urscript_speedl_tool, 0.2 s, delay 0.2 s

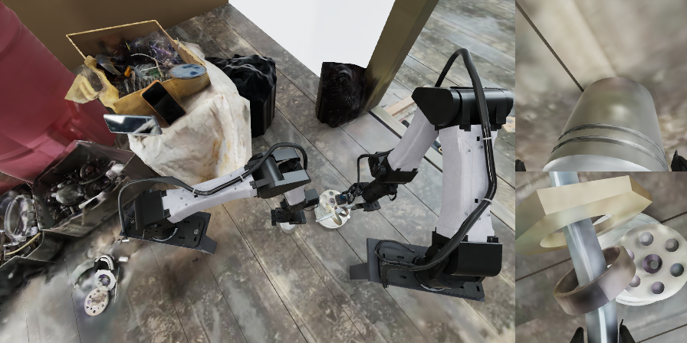R 294 805 257, -29 96 -6, -18 1 98, 20. L 54 933 227, -4 99 -14, 100 5 7, 91. Camera 1001, -7 89 45, 100 7 0

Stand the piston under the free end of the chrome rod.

speedl(in_tool([0.019, 0.019, 0.029, -0.01, 0.00, 0.04]), a=5) # right
rq_move(255) # right
speedl(in_tool([0.105, 0.019, -0.095, -0.04, -0.24, -0.22]), a=5) # left
rq_move(0) # left
